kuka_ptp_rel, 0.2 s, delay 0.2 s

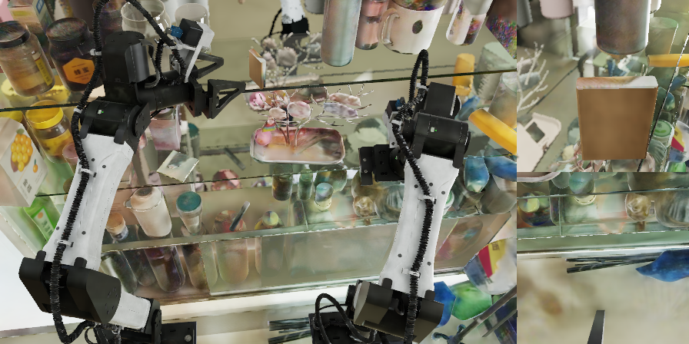R joints -22 63 91 -91 -11 -18, 194 -273 404, 48 1 -88, -1 -100 -2, 94. L joints -15 75 93 -30 48 9, 305 20 565, 44 -89 -14, -89 -45 0, 77. Camera -311 6 1058, 62 -4 -78, -7 -100 -1

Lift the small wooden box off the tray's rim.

L: PTP_REL {A1 -1.94, A2 1.29, A3 -0.12, A4 1.73, A5 -1.24, A6 -0.37}
L: GRIP(79.8)
